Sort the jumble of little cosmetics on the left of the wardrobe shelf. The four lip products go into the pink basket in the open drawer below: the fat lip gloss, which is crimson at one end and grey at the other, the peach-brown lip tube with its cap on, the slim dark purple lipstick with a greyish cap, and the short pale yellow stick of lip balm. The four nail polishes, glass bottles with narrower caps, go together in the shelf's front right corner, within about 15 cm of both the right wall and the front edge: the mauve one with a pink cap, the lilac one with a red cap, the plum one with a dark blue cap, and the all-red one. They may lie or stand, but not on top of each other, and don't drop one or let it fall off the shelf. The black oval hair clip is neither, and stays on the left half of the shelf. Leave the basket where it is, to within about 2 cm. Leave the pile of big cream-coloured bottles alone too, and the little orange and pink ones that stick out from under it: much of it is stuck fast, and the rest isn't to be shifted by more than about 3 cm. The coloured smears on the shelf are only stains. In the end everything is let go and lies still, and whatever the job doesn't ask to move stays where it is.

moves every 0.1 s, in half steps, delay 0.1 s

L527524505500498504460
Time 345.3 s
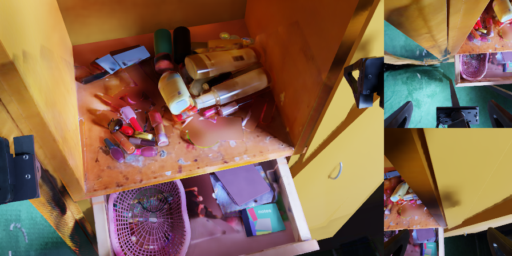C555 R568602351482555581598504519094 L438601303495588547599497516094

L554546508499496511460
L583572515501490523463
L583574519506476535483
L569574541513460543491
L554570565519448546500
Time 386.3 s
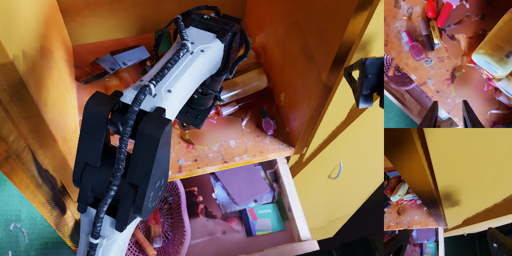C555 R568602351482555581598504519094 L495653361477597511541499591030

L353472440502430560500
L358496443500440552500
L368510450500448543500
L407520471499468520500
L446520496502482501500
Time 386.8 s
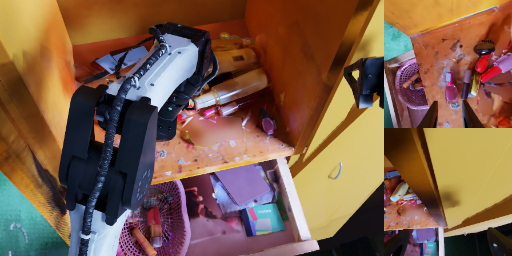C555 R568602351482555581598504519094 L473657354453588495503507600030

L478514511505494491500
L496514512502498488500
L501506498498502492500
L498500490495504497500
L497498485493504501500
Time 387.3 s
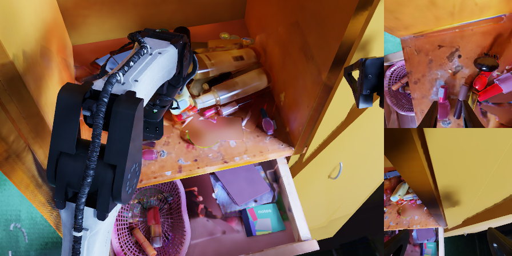C555 R568602351482555581598504519094 L469662358458591496496502600030

L496494482492504502500
L494492481492502502500
L492490480492502502500
L492490480491502504500
L492490480491504504500
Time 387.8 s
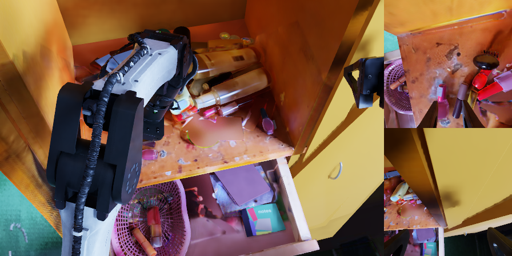C555 R568602351482555581598504519094 L469663358459591497496502600030

L491490479491504504500
L491490479491504504500
L491490479491502504500
L491488482491502504500
L491488482493502505500
L494498472492502502500
L498508465491502500500
L498516465491504495500
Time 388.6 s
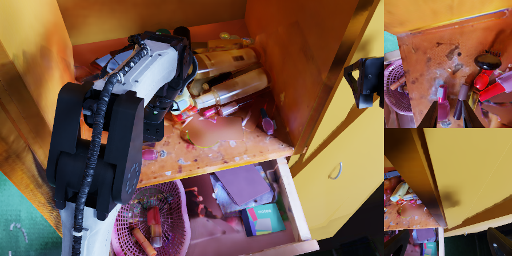C555 R568602351482555581598504519094 L469664357459591496496503600030

L500512475497504494500
L501506485499504493500
L498500490502504492500
L497494494502504492500
L496494491502504492500
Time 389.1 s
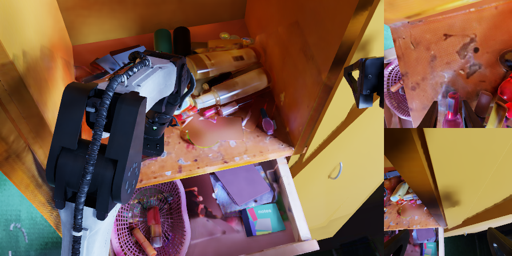C555 R568602351482555581598504519094 L470673353463593493497507600030

L496496491499502493500
L496502491498502495500
L497508489
L497512489498502495500
L497512489
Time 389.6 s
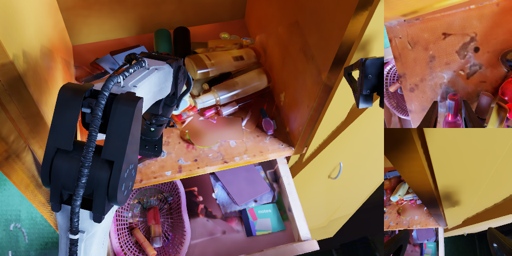C555 R568602351482555581598504519094 L470673353465594494498505600030

L498510490
L498510490
L497510489495500497500
L497510489495502497500
L497510489495502497500
L497510489
L497510489
L498510487
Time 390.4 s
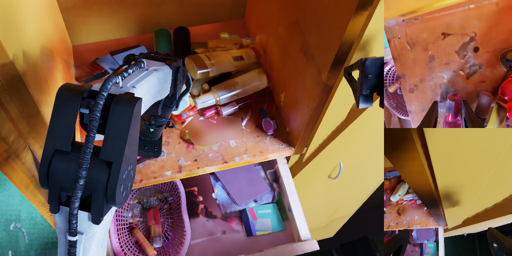C555 R568602351482555581598504519094 L470673353466594495499505600030

L498510487
L497510489
L498510487
L498510487
L498506495496500498495
L500500500500500500495
L501500498500500500494
L500500496498500499494
L500500496498500499494
L499500493497500501494
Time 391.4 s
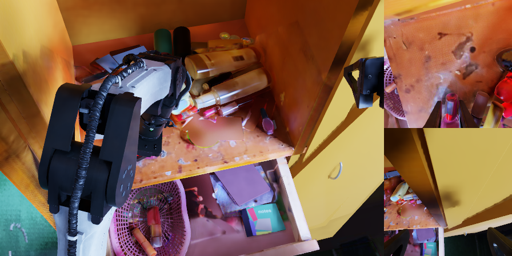C555 R568602351482555581598504519094 L470673355466594497499503600021

L500500491496500500494
L500500491496500500495
L500500491496500500507
L500500491
L500500491
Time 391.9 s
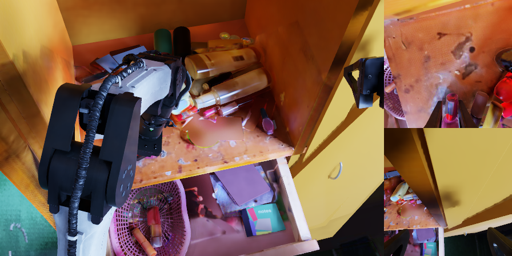C555 R568602351482555581598504519094 L470673355466594497499503600020

L500500491
L500500491
L500500491
L500500491
L500500491
L500500491
L500466491
L499432493
L526400502499512497500
L548376516506524494500
L581394523508544489500
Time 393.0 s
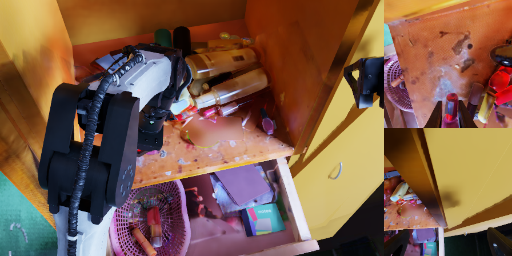C555 R568602351482555581598504519094 L471667356469595496500504600020

L608420523510560485500
L618446524515572485500
L618458533520578483500
L614462549532580487500
L613460560540582489500
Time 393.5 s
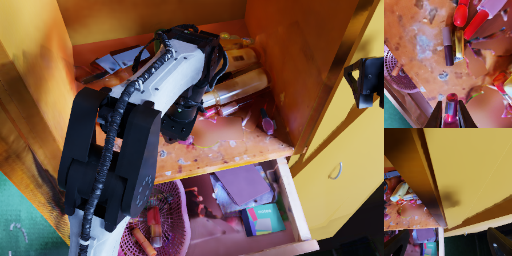C555 R568602351482555581598504519094 L491661358479598506536501593020

L616458564547582493500
L618452567552584496500
L618444572556580498500
L615440574558576501500
L611438577559568504500
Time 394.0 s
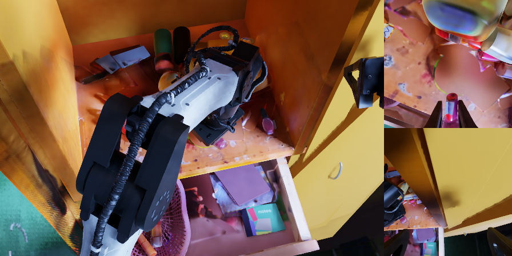C555 R568602351482555581598504519094 L510665363491596526576490565020

L605444576558560506500
L597458574554550508500
L589478572550542508500
L569506566539530503500
L554520560530520498500
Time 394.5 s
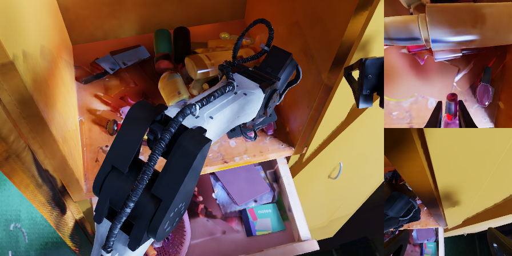C555 R568602351482555581598504519094 L527665369503589545593481531020

L537516554525512491500
L533512545519506485500
L530508537516504483500
L526506536516502483500
L517502532514500487500
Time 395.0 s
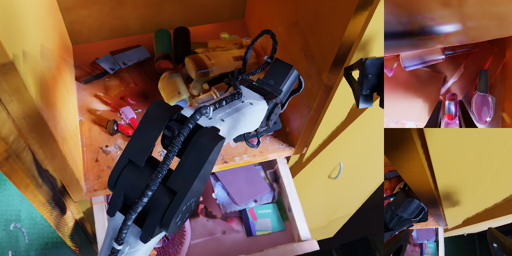C555 R568602351482555581598504519094 L532672373509588547595478524020

L512500529512500490500
L509500525512500495500
L507498524512500495500
L507498524511498497500
L506500523511500497500
L506498523511500497500
L506498523511500497500
L506498523511498497500
L506498523511498497500
L506498523511500497500
L506498523511500497500
L506498523511498497500
L506498523511498497514
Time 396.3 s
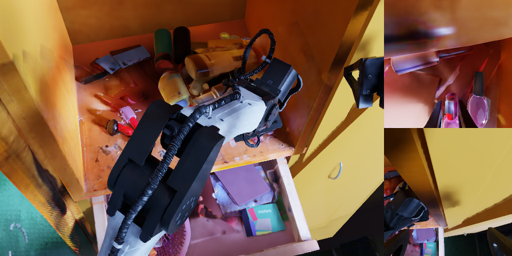C555 R568602351482555581598504519094 L533673374512587548594475523020

L507498524511500497509
L504500522511498497500
L501502519510498498500
L501502519510498498500
L501502519510498498500
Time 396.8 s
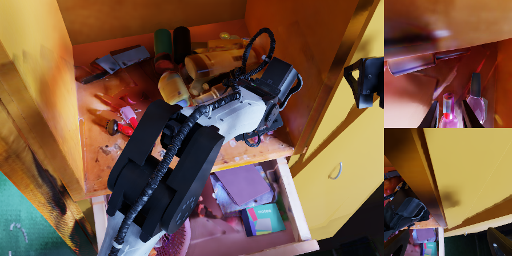C555 R568602351482555581598504519094 L533672374513586549594473523029

L501502519510498498500
L497468519510498498500
L492432516509498500500
L465392506507504504500
L442352499507508508500
L403344487511516513500
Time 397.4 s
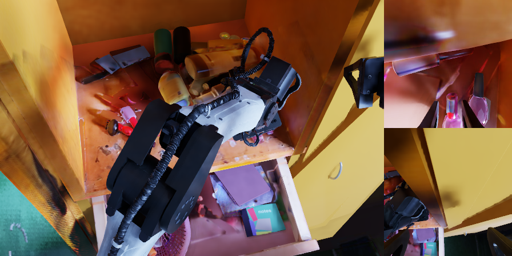C555 R568602351482555581598504519094 L531672374511588547595476522029

L379344477515524515500
L360378460514534525540
L358414456511540535540
L362440454509544543535
L365448456508546549515
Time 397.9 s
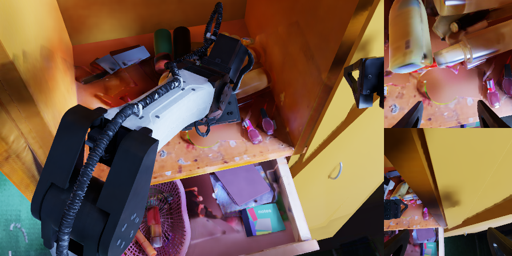C555 R568602351482555581598504519094 L504656368504588546599490510072

L363444459510544550507
L359438466512542550500
L368456480513536539500
L383476495515530528500
L431496520517522507500
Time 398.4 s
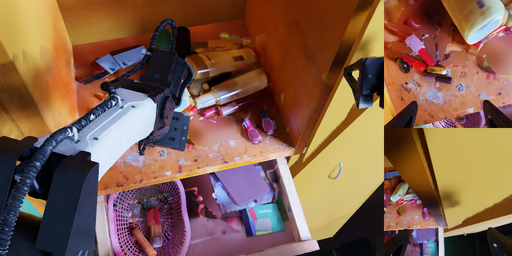C555 R568602351482555581598504519094 L476657357492591541598515487082

L477504540517516489500
L511496551521514477500
L522498552520510475500
L520494540517508482500
L515484531516506488500
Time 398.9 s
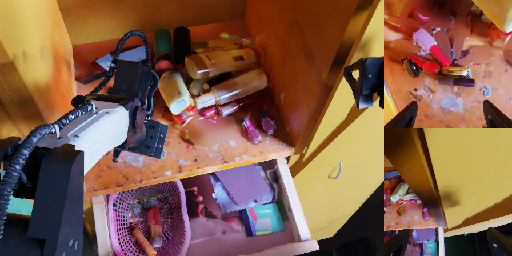C555 R568602351482555581598504519094 L469664358497591542598511481082

L515472528515504492500
L511470526516504495500
L508472523515502497500
L507472522515502497500
L507472522513502498500
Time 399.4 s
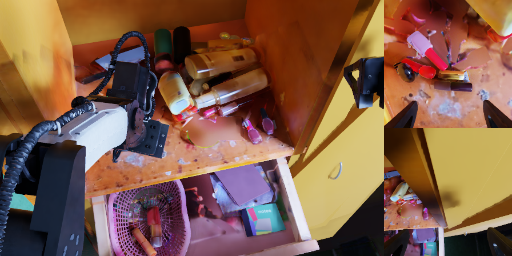C555 R568602351482555581598504519094 L470665359501590543598509480082

L507470522513502498500
L507470522513502498500
L507470522513502498500
L507470522513502498500
L507470522513502498500
L507470522513502498500
L508472520513502498500
L507472517511502497500
L504474514510502498500
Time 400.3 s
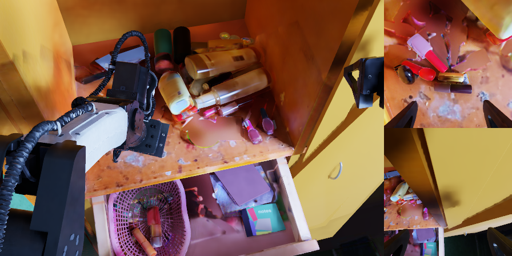C555 R568602351482555581598504519094 L470665360501590544598509480082

L503476511508500498500
L503476511507500499500
L502478510507500499500
L502478510507500499500
L502478510507500499500
L502478510507500499500
L502478510507500499500
L502478508507500499500
L502480508507500499500
L502482508
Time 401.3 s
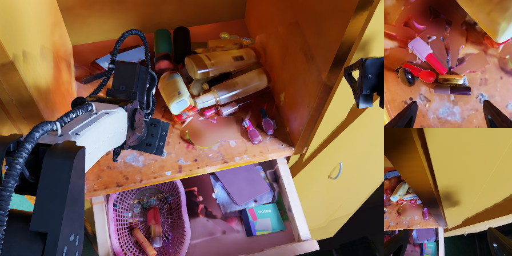C555 R568602351482555581598504519094 L470664361502589546598509480082

L502486505
L502488505
L501488503
L501490503
L501488503
L501490503
L501490503
L501490503
L501490503
L501488503
L501490503
L501494503
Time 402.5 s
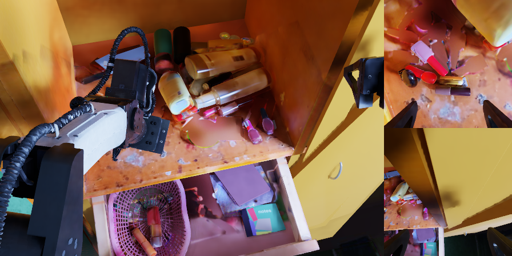C555 R568602351482555581598504519094 L470662362502588547598509480082

L501496503
hold
L501510503499500497500
L503522504500500496500
L503532504499500493500
L500544500496500491500
L498558492491498491500
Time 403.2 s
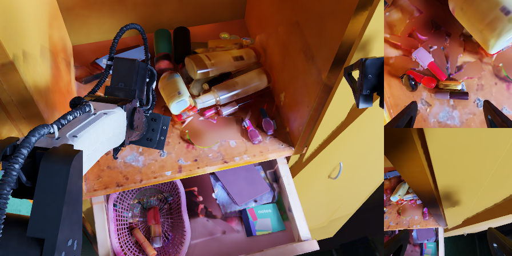C555 R568602351482555581598504519094 L471661364504586551598507479082

L497570485487498491500
L497578480487498491500
L498578478485498490500
L497572480486498493500
L498566483488498493500
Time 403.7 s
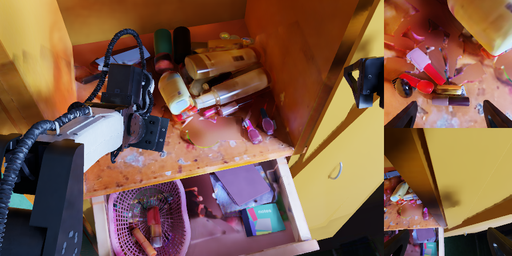C555 R568602351482555581598504519094 L471665364509585551598503479082

L499564481488498493500
L498566478487496495500
L495562479487496495500
L495556479486496497500
L494552477486496497500
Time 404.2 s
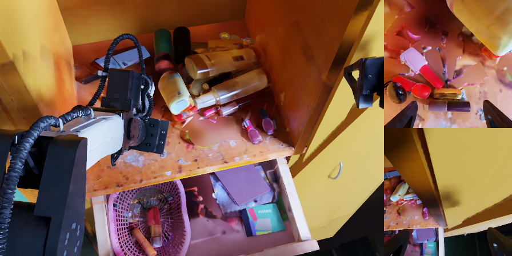C555 R568602351482555581598504519094 L472668365511585552598501478082

L494550477486496497500
L494550477486496497500
L494552477485496499500
L494552477485496499500
L494552477485496499500
L494552477485496499500
L495552475485496499500
L494552477485496499500
L494544477486496497500
L494534481489496499500
